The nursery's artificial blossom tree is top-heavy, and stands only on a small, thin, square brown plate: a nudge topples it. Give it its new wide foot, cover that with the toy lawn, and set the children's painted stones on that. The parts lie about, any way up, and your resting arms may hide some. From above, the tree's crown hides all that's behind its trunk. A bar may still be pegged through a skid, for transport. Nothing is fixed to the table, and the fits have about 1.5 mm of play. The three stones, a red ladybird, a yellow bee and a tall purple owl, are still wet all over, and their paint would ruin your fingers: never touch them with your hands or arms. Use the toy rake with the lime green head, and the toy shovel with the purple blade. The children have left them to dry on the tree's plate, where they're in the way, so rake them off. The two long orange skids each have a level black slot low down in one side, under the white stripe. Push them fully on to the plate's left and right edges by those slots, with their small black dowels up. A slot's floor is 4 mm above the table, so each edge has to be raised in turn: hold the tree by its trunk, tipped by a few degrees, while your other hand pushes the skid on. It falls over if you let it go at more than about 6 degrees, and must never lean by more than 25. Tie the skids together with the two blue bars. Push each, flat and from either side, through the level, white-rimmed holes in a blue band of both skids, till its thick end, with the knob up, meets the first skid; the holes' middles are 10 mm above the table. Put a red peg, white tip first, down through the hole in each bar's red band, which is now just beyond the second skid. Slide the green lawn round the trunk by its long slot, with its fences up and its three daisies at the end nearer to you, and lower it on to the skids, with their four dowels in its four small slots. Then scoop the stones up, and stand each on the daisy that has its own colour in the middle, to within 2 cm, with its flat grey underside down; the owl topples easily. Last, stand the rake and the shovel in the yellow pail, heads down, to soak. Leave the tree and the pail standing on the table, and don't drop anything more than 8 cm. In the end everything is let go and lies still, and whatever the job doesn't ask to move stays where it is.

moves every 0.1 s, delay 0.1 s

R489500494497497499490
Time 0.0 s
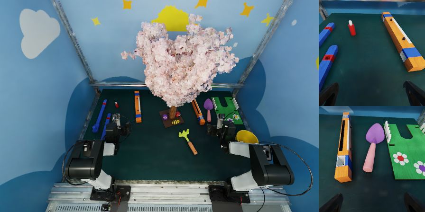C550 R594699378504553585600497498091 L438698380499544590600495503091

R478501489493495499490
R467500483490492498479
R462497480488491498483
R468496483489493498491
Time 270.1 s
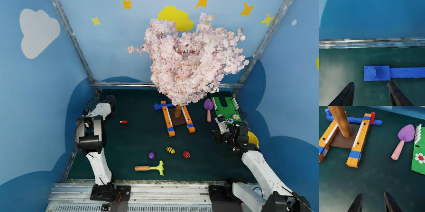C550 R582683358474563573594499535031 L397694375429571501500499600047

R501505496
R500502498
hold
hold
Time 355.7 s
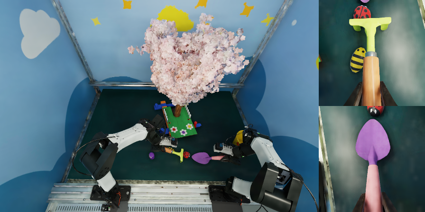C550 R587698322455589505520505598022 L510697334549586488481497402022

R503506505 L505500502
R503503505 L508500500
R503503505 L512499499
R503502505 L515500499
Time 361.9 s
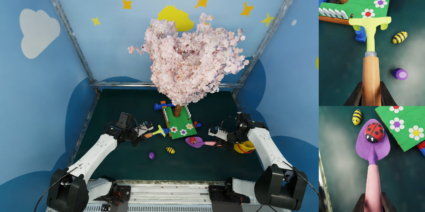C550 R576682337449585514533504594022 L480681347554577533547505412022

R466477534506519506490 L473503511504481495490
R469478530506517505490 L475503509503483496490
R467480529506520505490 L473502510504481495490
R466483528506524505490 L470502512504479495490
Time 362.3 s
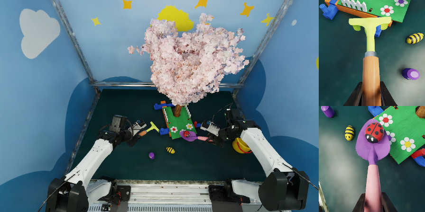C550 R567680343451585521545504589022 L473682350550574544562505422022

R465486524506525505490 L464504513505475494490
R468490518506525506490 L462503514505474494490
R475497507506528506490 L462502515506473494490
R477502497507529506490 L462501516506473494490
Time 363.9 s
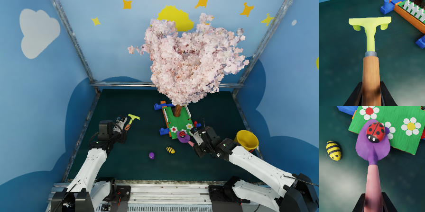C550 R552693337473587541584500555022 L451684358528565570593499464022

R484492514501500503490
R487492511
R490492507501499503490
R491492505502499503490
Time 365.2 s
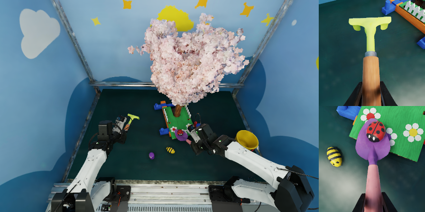C550 R549692340473588540584500555022 L451684359528565571593499464022

R498497502
R499498502
R500498501
hold
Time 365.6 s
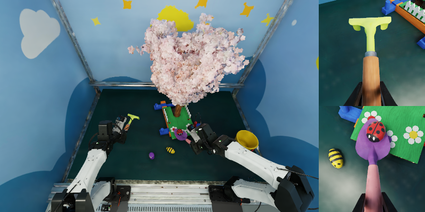C550 R549692340472587541583501555022 L451684359528565571593499464022

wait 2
R499498501498501499490
R498498501495501497490
R497499502493501496490
R499505499490501494490
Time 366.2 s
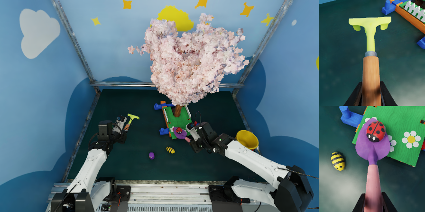C550 R547689342471586542583501555022 L451684359528565571593499464022

R501509495488501493490
R502508493487501492490
R502506493488501493490
R503504493489501493490
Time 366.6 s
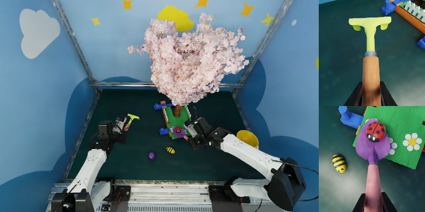C550 R545688344475590536584502555022 L451684359528565571593499464022

R504504493489501492490
R504504493488500492490
R504505493489500492490
R505505492489500492490
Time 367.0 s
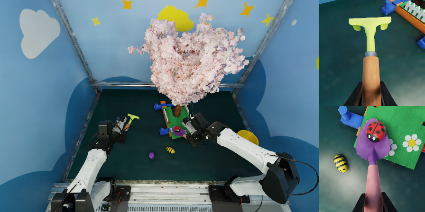C550 R544685345478592531584502554022 L451684359528565571593499464022

R506506491489500492490
R506505492489500493490
R506506492489500493490
R506505492490501493490
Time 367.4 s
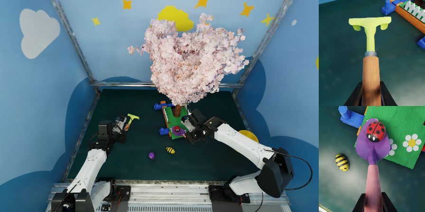C550 R543683346481595526584502554022 L451684358528565571593499464022

R505505492490500492490
R506505492490500492490
R507507492491501493490
R508510491492501494490
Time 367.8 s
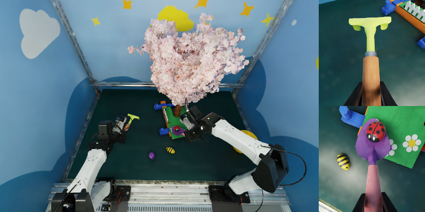C550 R543682347483596522584502554022 L451684358528565571593499464022

R509511490493501494490
R508510491493500495490
R507510492494500495490
R506510493494500496490
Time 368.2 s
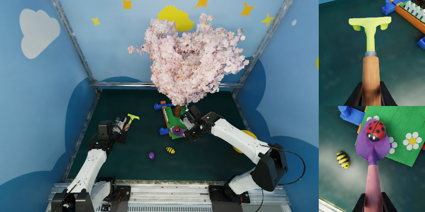C550 R543682346485597520584502554022 L451684358528565571593499464022

R505508493495500496490
R504505495497500498490
R503503496
R503503497
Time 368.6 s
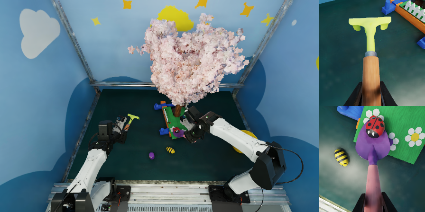C550 R544683345487598517584502554022 L451684358528565571593499464022

R502503497
R502503497
R502503497
R502502498
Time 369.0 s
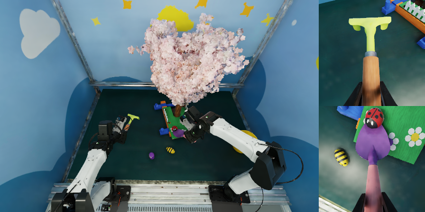C550 R544683345487598517584502554022 L451684358528565571593499464022

R502502498
R501502498
R501502498
R501502498
R501502498
R501502498
R501502498
R501502498
R501502498
R501502498
R501502498
R505502493 L501497498500505502490
R508502488 L501494496499510503490
R511501484 L503488493498518504490
R514500480 L506482492498523505490
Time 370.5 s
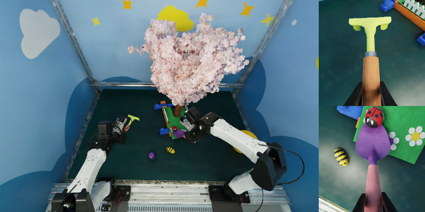C550 R544684344486597518584502554022 L450685357529567569592500461022

R515497479 L509481490498528505490
R515494480 L512485486497530505490
R516481479 L512490483496531505490
R516469478 L513492481496531505490
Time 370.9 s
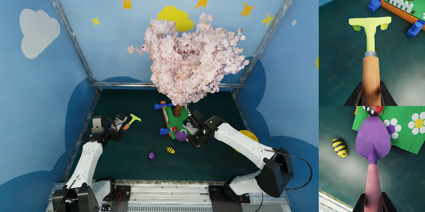C550 R548684338487598515584502554022 L450679356539570560582504443022

R511470485 L511494484498524503490
R511469484505497503490 L511495485498522502490
R513470482507494505490 L510495486498521502490
R515469477508491507490 L509494488498521502490
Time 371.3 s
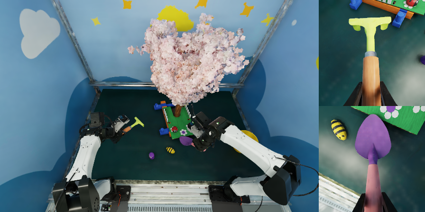C550 R554679330491599510584502555022 L452678353547574548567506426022

R518474472508488507490 L508494488498521502490
R519480469508486507490 L508495486497521501490
R519483469507485506490 L508495486497521501490
R512487474508483507490 L508496484497523501490
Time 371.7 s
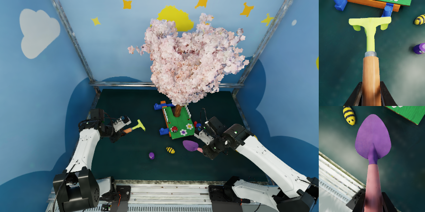C550 R561673319484598512577504564022 L453677351551577537552507415022

R505490479508481508490 L509496482496526502490
R496497484508479508490 L510498481496528502490
R489499489509477509490 L510500480495528502490
R482502496509478510490 L509503478495529502490
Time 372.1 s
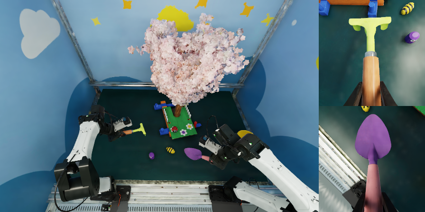C550 R564673310478597510565506576022 L453677350554581524532507406022

R476502502510478511490 L509505477494529503490
R465505513511478513490 L509507477494529504490
R457507521513478514490 L508508477494528504490
R459504523513483513490 L506506479494522503490
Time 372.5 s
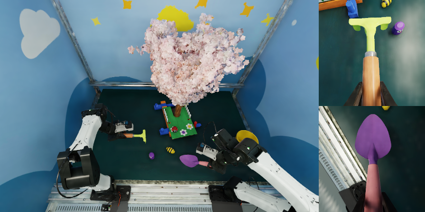C550 R561678307472596505547509588022 L454680346554584508507505400022

R456504528513485513490 L506507481494518502490
R454503532513487513490 L507508482495515502490
R451505535512487513490 L508510483495515502490
R458501531511490512490 L507509485494511501490
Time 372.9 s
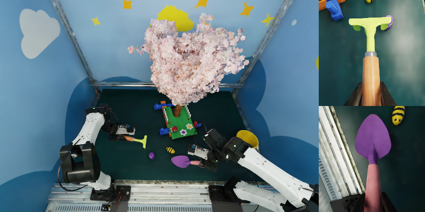C550 R552684311467594503534509594022 L456682344551586498490504401022

R460500529512491513490 L508514485494508500490
R463499525512492513490 L510518486494505500490
R464500524511493512490 L511519486494503499490
R467499522510494510490 L510516489495502499490
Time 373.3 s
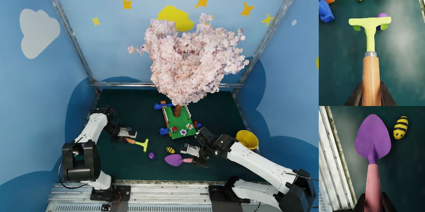C550 R545690316465593501526509596022 L457686342550586494482503402022

R471498519510496510490 L507510492496501499490
R475496516509497510490 L505505493496501499490
R478497514508498509490 L504502492495500499490
R479496514508498508490 L504502491494500499490
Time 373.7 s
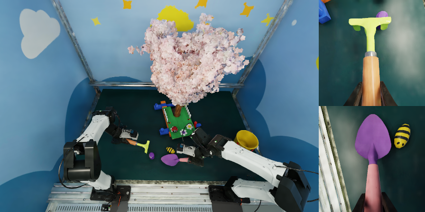C550 R541694318463593501523508597022 L459689342550587494481504402022

R480495513508499508490 L504502490494500499490
R480495513507499508490 L504502490494501499490
R481496513507500508490 L503502490494500499490
R482494513507500508490 L502501490495500499490
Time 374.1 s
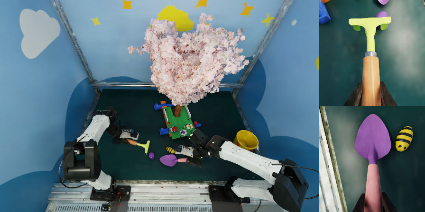C550 R539697318462593501521507597022 L459689342550587493481503402022

R484491512507500508490 L502500492496500499490
R484488512507500508490 L502499495
R485488512507500507490 L501499498
R486488511506500507490
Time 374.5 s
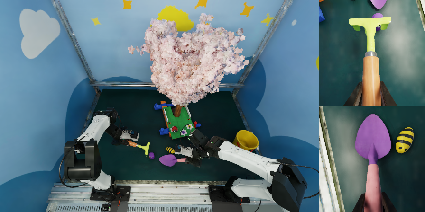C550 R538698319462592502521507598022 L459690340550586490481499402022

R486488511506500507490
R487489510506501506490
R489490508505501505490
R493491506503501504490
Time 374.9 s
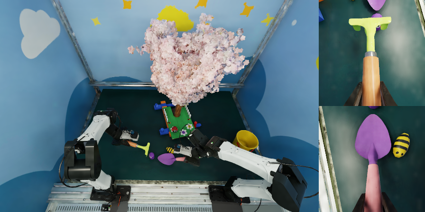C550 R536697320459591504520505598022 L459690339550586489481499402022

R496493505502501503490
R498494504
R499495503
R499497502
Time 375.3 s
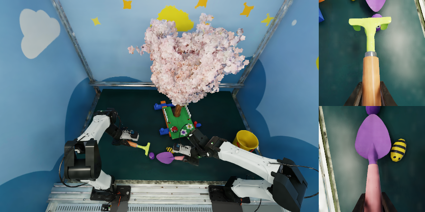C550 R534696321457590506521503598022 L459690339550586489481499402022

hold
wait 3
R501504500500500498490 L500504501
R500507500500500497490 L501509501
R500510500499500496490 L502513500
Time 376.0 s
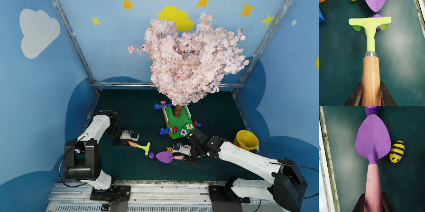C550 R534695321456590507521503598022 L460690340550586489481499402022

R500514501499500495490 L502517500
R500516501499500494490 L502517501
R500516501500500493490 L502517502
R500512501500500495490 L502512503
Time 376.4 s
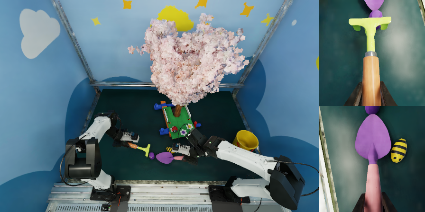C550 R534697321458591505521504598022 L460694339550586488481498402022

R501508501501500496490 L502507503
R501505502501500497490 L502504502
R502505501501500497490 L502503501
R502505501501500497490 L507503499
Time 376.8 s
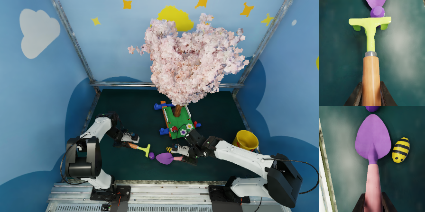C550 R534699321460591505521504598022 L460696340550586489481499402022

R502506501501500497490 L511502498
R501505500501500497490 L513501498
R501504500 L513500499
R501502500 L513499499
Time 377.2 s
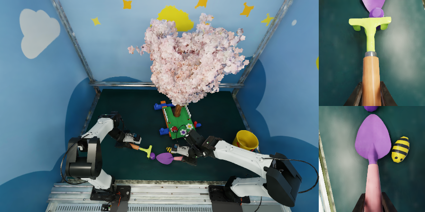C550 R534699322461592505521503598022 L463697339550586488480498402022

R502502500 L513498499
R502502499 L513497500
R502502499 L513496499502498499490
R502502499 L514496499
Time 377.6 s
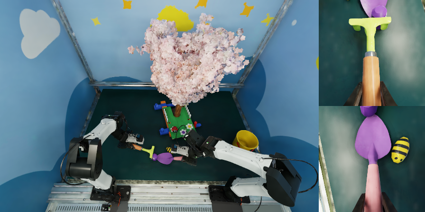C550 R534700322461592506520503598022 L466697338550586487480497402022

R501502499 L514495499
R501501499 L514495500503499499490
R501501499 L514495500503499499490
R501501499 L514495500503499499490
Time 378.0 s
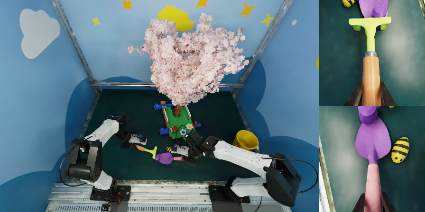C550 R534700322461592506520503598022 L470697337550586487480497402022

R501501499 L514496500
R501501499 L510496500
R501501499 L509496501502498499490
R501501499 L509496501502498499490
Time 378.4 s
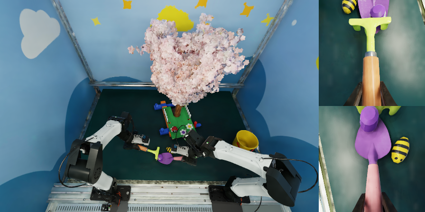C550 R534700322461592506521503598022 L474697336550586487480497402022

R501501499 L509496501503499499490
L510495500503499499490
R501501499 L510495500503499499490
L510495501503499499490
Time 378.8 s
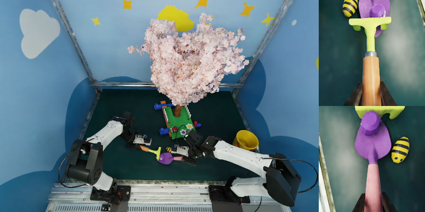C550 R534700322461592506521503598022 L476696336550586487480497402022

L507496501
L504496502503499499490
L502496502503499499490
L502496502503499499490
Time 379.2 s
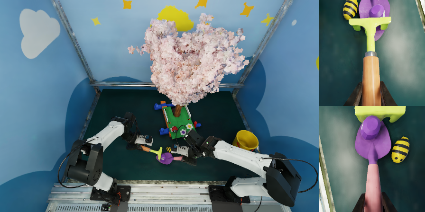C550 R534700322461592506521503598022 L478696336550586487480497402022

L502496502503499499490
L502496502503500499490
L502497502
L502498502
